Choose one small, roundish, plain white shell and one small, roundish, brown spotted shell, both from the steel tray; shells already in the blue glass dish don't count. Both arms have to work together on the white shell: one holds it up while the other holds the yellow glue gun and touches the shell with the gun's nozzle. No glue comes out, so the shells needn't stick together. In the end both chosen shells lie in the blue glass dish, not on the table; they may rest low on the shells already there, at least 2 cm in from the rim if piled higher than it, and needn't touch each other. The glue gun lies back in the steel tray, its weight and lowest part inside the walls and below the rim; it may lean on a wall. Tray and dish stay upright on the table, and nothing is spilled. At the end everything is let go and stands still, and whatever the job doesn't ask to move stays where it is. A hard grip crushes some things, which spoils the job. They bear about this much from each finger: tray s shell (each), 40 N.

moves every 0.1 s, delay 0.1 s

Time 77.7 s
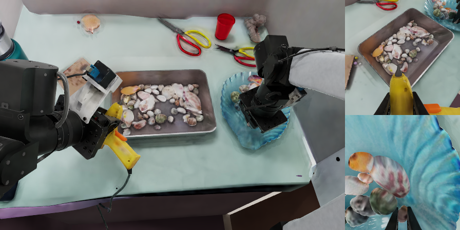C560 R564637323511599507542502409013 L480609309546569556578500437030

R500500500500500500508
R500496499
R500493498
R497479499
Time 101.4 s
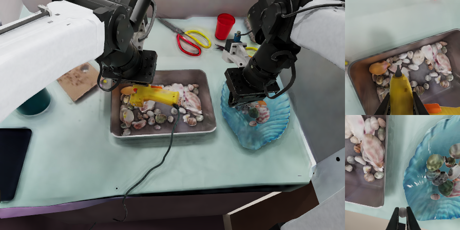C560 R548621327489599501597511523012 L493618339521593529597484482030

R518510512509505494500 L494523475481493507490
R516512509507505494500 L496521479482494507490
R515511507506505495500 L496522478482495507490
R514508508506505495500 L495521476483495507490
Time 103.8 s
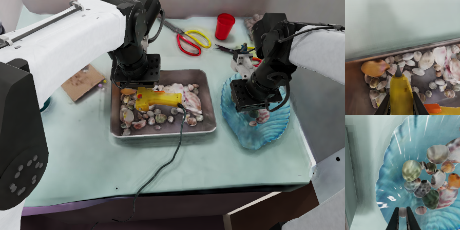C560 R554629329497600509598501519012 L494625340516597517599484495030

R504501501 L494509478490499505490
R503501500 L494509478490500505490
R502501500 L494509478490500505490
L494509478490500505490
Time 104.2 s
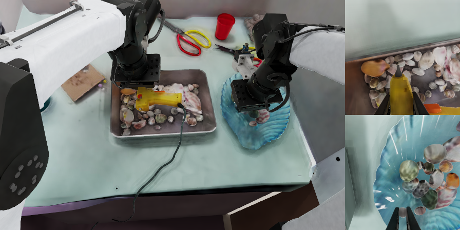C560 R555629330498600509598501517012 L494625340516597517599484495030

L494509478490500505490
L494509478490500505490
L494509478490500505490
L494509480490500505490
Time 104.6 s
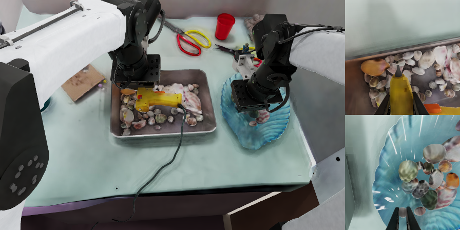C560 R555630330498600510599500517012 L494625338516598515599485495030

L494508483492500504490
L494506487494500504490
L495502491496500503490
L495502491496500502490
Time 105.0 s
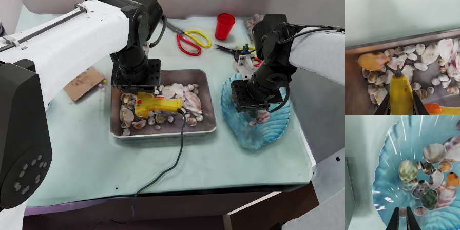C560 R555630330498600509599500517012 L494627336514598511599486496030

L495502492496500502490
L496502492496500502490
R501500500 L495503492496500502490
R502501500 L495505492496500502490
R503503499 L495508491496500502490
R504504498 L494510490496500502490
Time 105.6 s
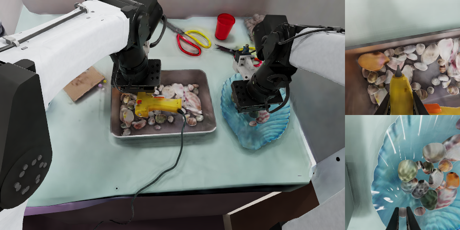C560 R556630329498600509599500516012 L494627336514598511599486496030

R503504499 L494511490496500503490
R503504499 L494514490496500503490
R502504500 L494514491497500502490
R502505500 L495514491497500502490
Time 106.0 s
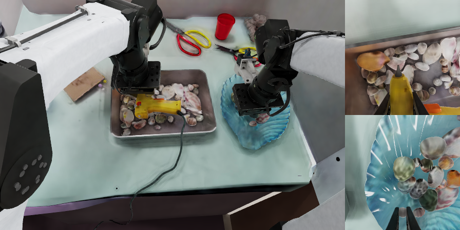C560 R557632328498600509599500515012 L493628336514598511599486496030

R501505500 L494514491497500502490
R501505501502497500500 L495512492497500502490
R501505501501497500500 L495512492497500502490
R500505501 L494513491497500502490
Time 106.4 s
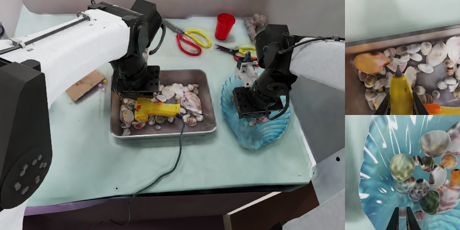C560 R557634327498600509599500515012 L493631335514598511599486496030

R500506501 L494514490497500502490
R499506500 L494513490496500502490
R499507500 L494510492497500502490
R499506501 L495508493497500502490
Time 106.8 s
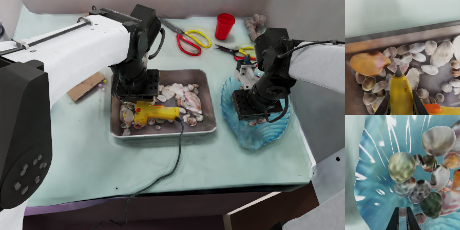C560 R558635327498600510599500515012 L493633335514598510599486496030

R499507501 L494508492497500502490
R500507500 L494508491496500502490
R500506500 L494508491496500502490
R500505500 L494507491496500502490
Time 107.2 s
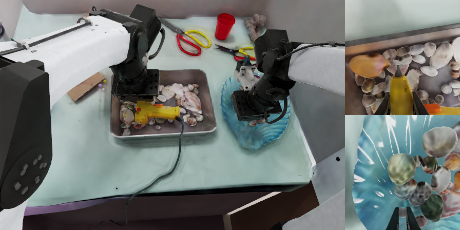C560 R558636328498599511599500515012 L493633335514598511599486496030

R499504499 L494507491496500502490
R499504499 L494507491496500502490
R499505498 L494507491496500502490
R499504499 L494506492497500502490
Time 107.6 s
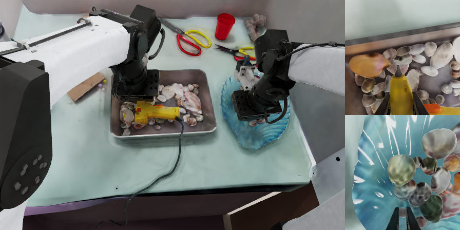C560 R558636328498599511599500516012 L493634335514598510599487496030

R499504499 L495505493497500502490
R499504499 L497504494498500502490
R499504499 L496504494497500502490
R499504499 L496504494
R499504499 L496504494
R499504499 L497504495
R499504499 L496503495
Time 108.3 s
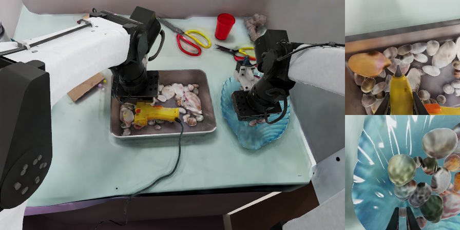C560 R558636328498599511599500517012 L493634334514599510599487496030

R499503499 L496504495
R500503499 L496504495
R500503499 L496504495
R500503499 L496503495
R499503499 L497503495
R499503499 L497503495
R500500500500500500500 L500500500500500500490
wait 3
R499500500500500500514 L500500499499500500515
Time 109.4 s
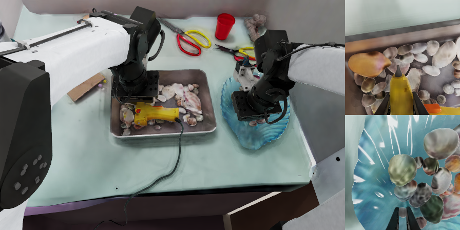C560 R558636328498599511599500517012 L493634334514599510599487496030

R499500500500500500510 L500500499499500500515
R500500500500500500505 L500500499500500500511
hold
hold
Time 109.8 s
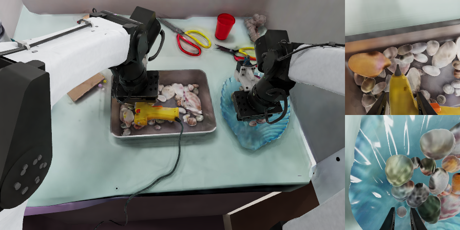C560 R558636328499599511599499517022 L493634334514599510599487496044

hold
R499496499 L499495498
R499491499 L498490498
R499480499 L496477496
R499468499 L495465495
R500451497503500501500 L489448489503498503500
R501438494507500501500 L484433485506495506500
R501434488508500502500 L479427482509493508500
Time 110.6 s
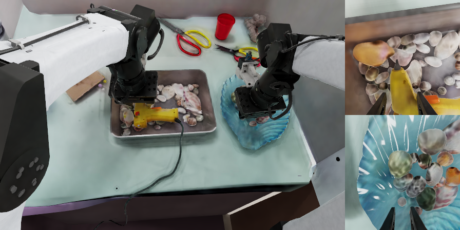C560 R558628327499599510599499517022 L490628330511599508599490498044

R501438484508500502500 L476431480510491510500
R501453485505500502500 L479450482508493510500
R500466487503500502500 L483467483505494509500
R499478492 L488484488502496507500
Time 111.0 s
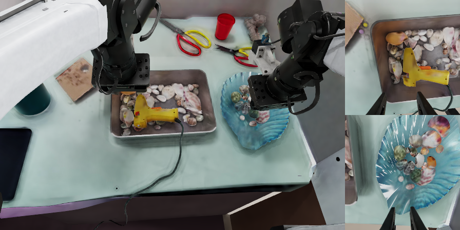C560 R559614323498599516599499517022 L485610326503598517600497504044

R498483497503500502500 L491490493501497504500
R498485500504500501500 L494490497502498502500
R499484502505500501500 L497489499503499501500
R499484503505500501500 L497489499503499501500
